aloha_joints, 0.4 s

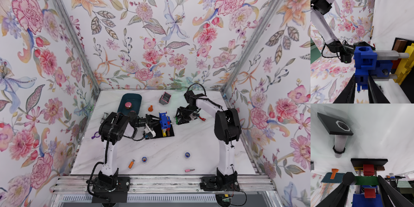R joints 17 123 96 -59 -29 99, 385 -101 76, -7 49 -87, -99 -14 0, 60. L joints -17 122 44 79 66 89, 348 36 124, 13 -99 0, 0 0 -100, 26. Camera -124 71 882, 63 -1 -77, 0 -100 1
[-0.303, 2.137, 0.772, 1.385, 1.146, 1.551, 0.28, 0.291, 2.146, 1.683, -1.023, -0.508, 1.735, 0.64]

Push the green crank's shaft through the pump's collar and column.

[-0.303, 2.137, 0.772, 1.384, 1.145, 1.551, 0.23, 0.298, 2.161, 1.696, -1.026, -0.514, 1.736, 0.60]
